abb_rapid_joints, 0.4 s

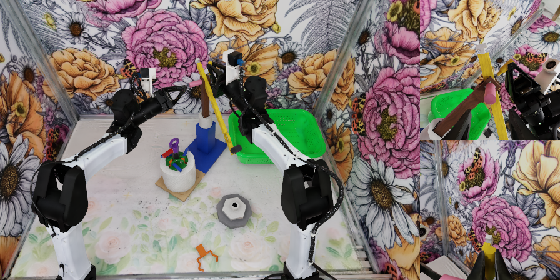R joints 17 111 96 31 -20 6, 544 -70 419, 76 60 26, 62 -79 0, 12. L joints -18 112 88 36 38 -54, 506 28 359, 54 -83 17, -65 -27 71, 43. Camera -145 -50 876, 65 -1 -76, -2 -100 0
T_ROB_R: MoveAbsJ [17.4,111.2,96.2,31.4,-19.7,6.1], vmax, fine, tool0;
T_ROB_R: g_MoveTo 11.9;
T_ROB_L: MoveAbsJ [-18.2,111.6,88.1,36.1,37.8,-53.7], vmax, fine, tool0;
T_ROB_L: g_MoveTo 43.4;

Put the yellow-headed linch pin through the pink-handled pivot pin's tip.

T_ROB_R: MoveAbsJ [17.5,111.3,95.1,32.3,-19.6,6.1], vmax, fine, tool0;
T_ROB_R: g_MoveTo 0.0;
T_ROB_L: g_MoveTo 44.0;
